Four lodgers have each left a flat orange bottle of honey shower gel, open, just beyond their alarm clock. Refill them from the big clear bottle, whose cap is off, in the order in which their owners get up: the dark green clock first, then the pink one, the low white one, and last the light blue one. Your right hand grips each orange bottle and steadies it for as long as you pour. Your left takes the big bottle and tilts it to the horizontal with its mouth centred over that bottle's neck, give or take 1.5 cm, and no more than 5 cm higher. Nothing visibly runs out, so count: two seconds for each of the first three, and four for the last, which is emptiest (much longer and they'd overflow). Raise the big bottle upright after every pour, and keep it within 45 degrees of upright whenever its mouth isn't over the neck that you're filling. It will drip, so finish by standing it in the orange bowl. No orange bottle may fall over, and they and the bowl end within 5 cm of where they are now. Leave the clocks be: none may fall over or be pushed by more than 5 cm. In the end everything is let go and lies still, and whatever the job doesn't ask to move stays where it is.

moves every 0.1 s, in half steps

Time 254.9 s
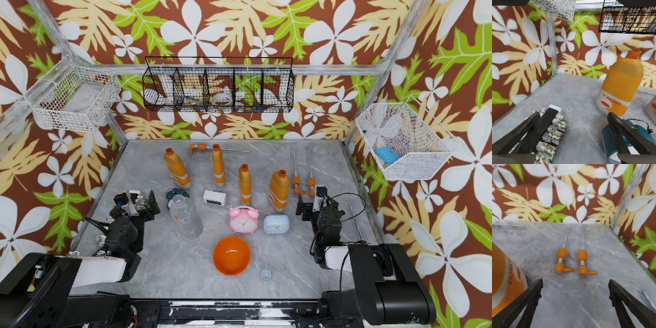C550 R564676356508527596600494494094 L404666350474507596596495526093

L505486491497496503500
L511472484496490507500
L516462465495486511500
L515468454490482514500
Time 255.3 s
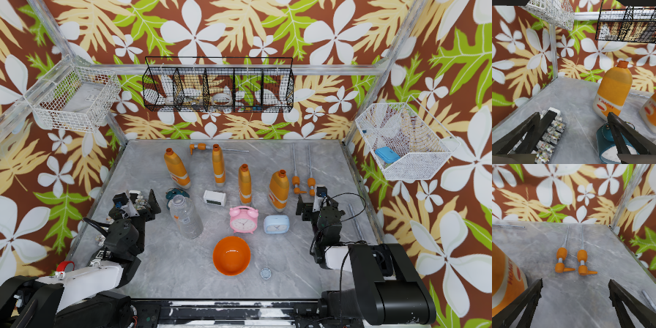C550 R564676356508527596600494494094 L408659347473503596596494527093

L509476438483478518500
L505478429482476520500
L508472424485480519500
L511468422486482519500
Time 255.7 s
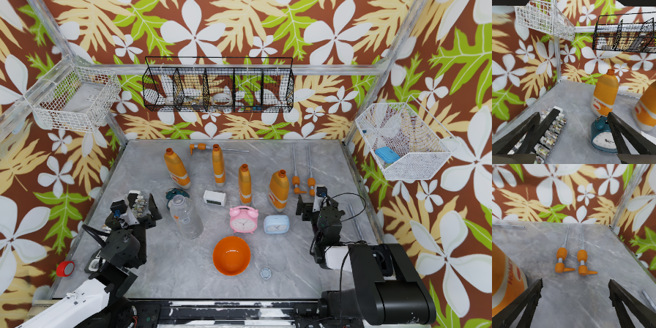C550 R564676356508527596600494494094 L413650336469501595595497531093

L522468427489488516500
L529468431492492512500
L539478442490498514500
L545484450491502512500
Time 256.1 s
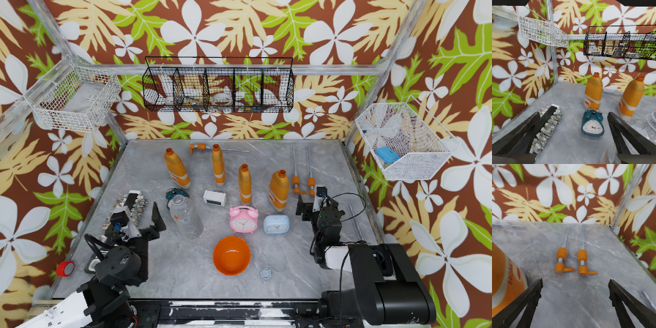C550 R564676356508527596600494494094 L422643325474500596596497526093

L528490466492498512500
L534492468496502505500
L544496468498508499500
L540494474501510498500
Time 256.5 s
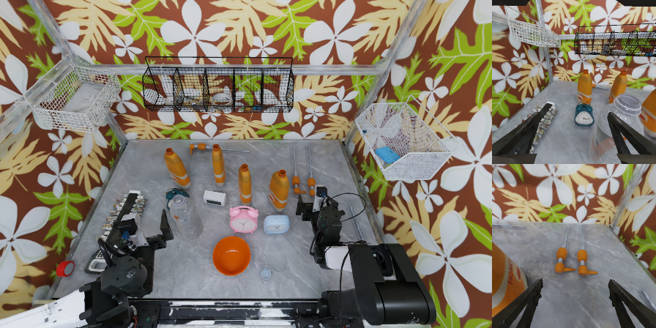C550 R564676356508527596600494494094 L431642320481501598598500519093

L545504479500512494500
L552514483500512492500
L547514488500512494500
L548520490500512492500
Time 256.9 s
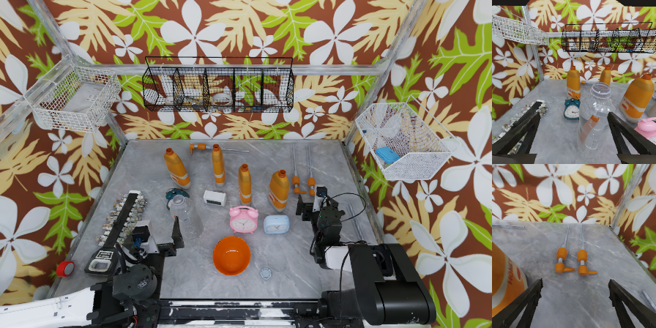C550 R564676356508527596600494494094 L438645317489502599599500511093

L539524494499508489500
L541530495498508491500
L535530495497508495500
L526524497500504494500
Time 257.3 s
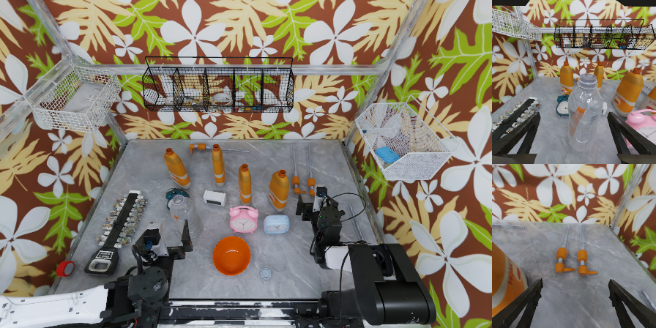C550 R564676356508527596600494494094 L445649317493503600600499507093

L519522497499504496500
L518522496
L514520495498504499500
L514522495
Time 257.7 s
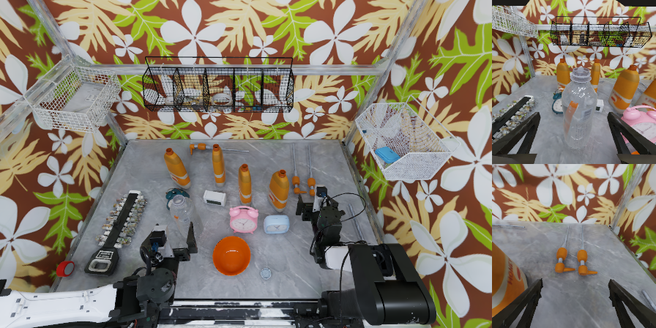C550 R564676356508527596600494494094 L448652317495504600600498505093

L511520497
L511522497497502503500
L511520497
L507514496
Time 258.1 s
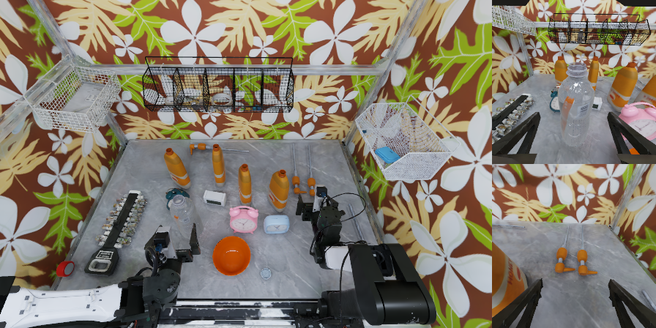C550 R564676356508527596600494494094 L450654317495505600600498505093

L505510497
L501506498
L501504498
L501504498
L501504498
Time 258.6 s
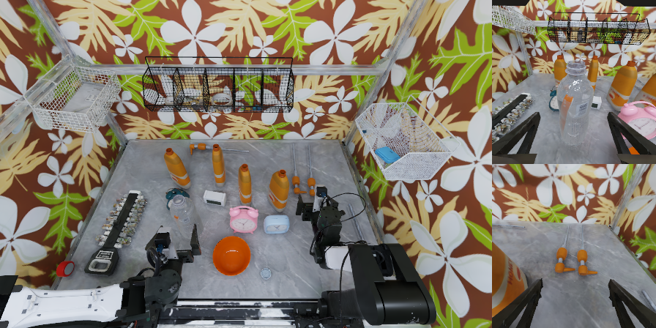C550 R564676356508527596600494494094 L450655317496505600600498504093

L501504498
hold
hold
hold
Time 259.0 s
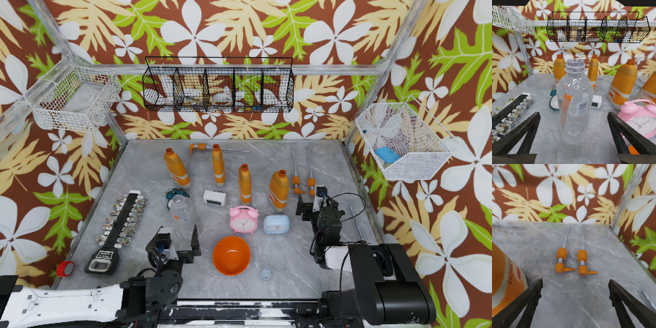C550 R564676356508527596600494494094 L450655316496506600600499504093

hold
hold
hold
L503520511501502498500
L504542522
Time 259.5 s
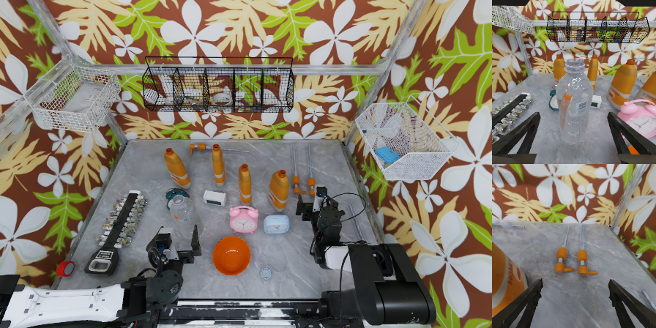C550 R564676356508527596600494494094 L450657317496505600600499504093

L505554536502506494500
L504552545505508491500
L511530559507510483500
L519510567510510480500
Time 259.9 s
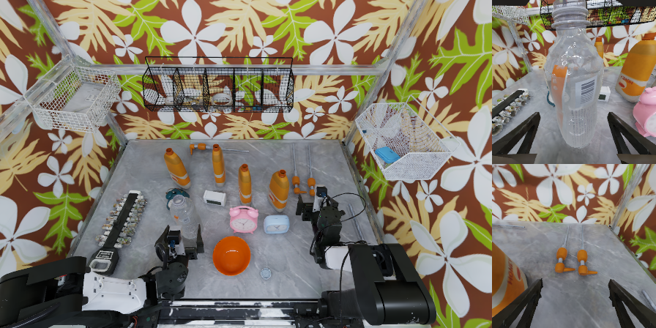C550 R564676356508527596600494494094 L450669323495508600600506505093

L516498569509508482500
L514492564510508486500
L509484550509508488500
L505486536506508491500
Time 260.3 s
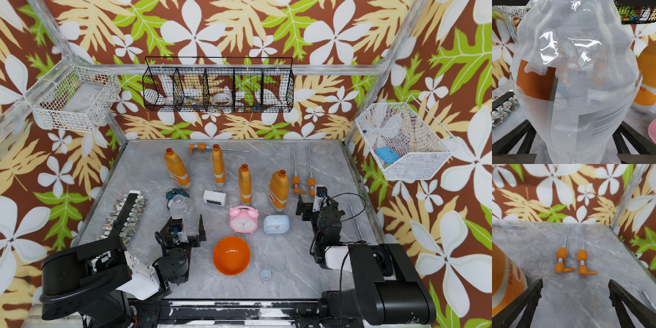C550 R564676356508527596600494494094 L449672333493507600600502507093

L505484520506508493466
L508486510505506495466
L505490505503504497483
L503490505503504497488
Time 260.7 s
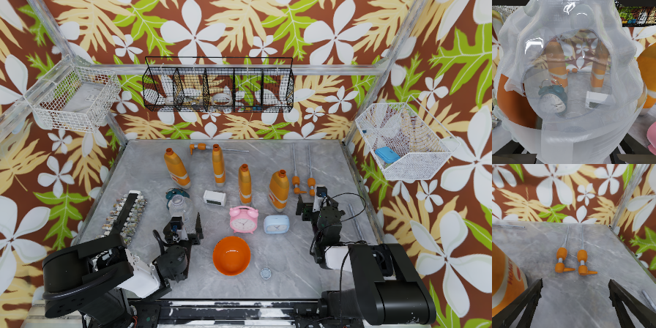C550 R564676356508527596600494494094 L450672335495507600600501505073

L503490505503504497488
L503490505503502497488
R489492489500494500486 L503468505504502499490
R478482475499490502486 L505444505
